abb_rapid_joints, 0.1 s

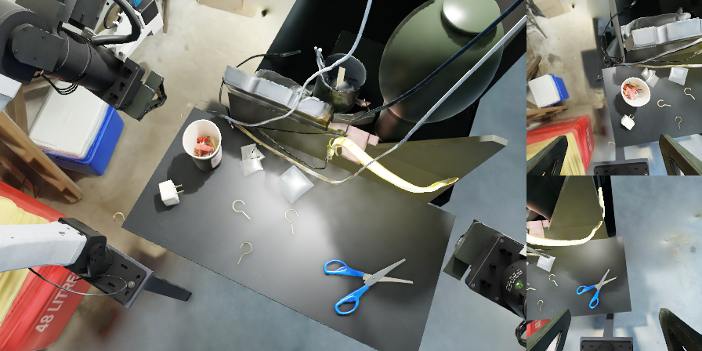R joints -13 76 97 -84 -7 -11, 271 -301 318, 46 1 -89, 0 -100 -1, 92. L joints 1 74 91 -82 2 6, 267 256 296, 42 -3 -91, -9 -100 -1, 92. Camera 65 -83 807, 31 18 -93, 50 -87 0
T_ROB_R: MoveAbsJ [-12.6,76.2,97.2,-84.2,-6.7,-10.7], vmax, fine, tool0;
T_ROB_R: g_MoveTo 92.2;
T_ROB_L: MoveAbsJ [0.9,74.1,91.1,-81.9,2.2,5.5], vmax, fine, tool0;
T_ROB_L: g_MoveTo 92.2;

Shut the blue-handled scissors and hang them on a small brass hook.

T_ROB_L: MoveAbsJ [-9.5,72.3,86.4,-79.0,-2.2,-2.3], vmax, fine, tool0;
